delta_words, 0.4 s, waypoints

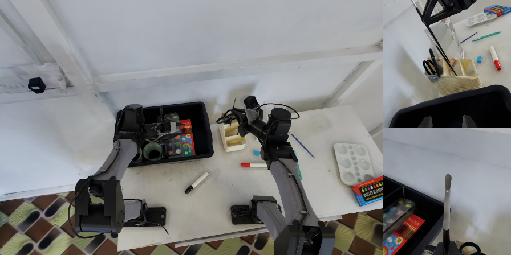R 150 641 423, -59 26 77, 79 -3 61, 5. L -49 686 375, 96 21 19, 10 39 -92, 30. Camera 900, -1 87 49, 100 2 0

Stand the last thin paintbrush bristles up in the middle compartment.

R down 61 away 1 tipaway 1 close 5 L right 0 tipaway 0 close 1
